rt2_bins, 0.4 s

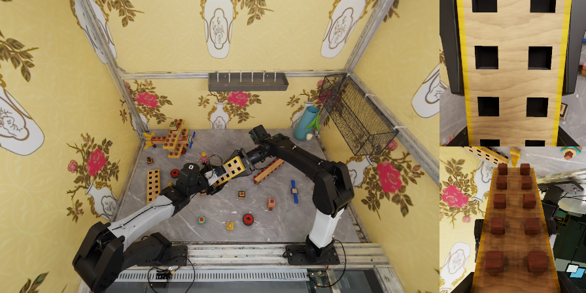R 273 23 244, -33 88 -34, -82 -45 -36, 63. L 271 59 205, 55 -74 -38, -83 -43 -36, 63. Camera -141 58 882, 65 1 -76, 0 -100 -2

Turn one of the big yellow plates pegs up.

0 129 128 127 128 129 126 190 128 128 128 128 128 129 27
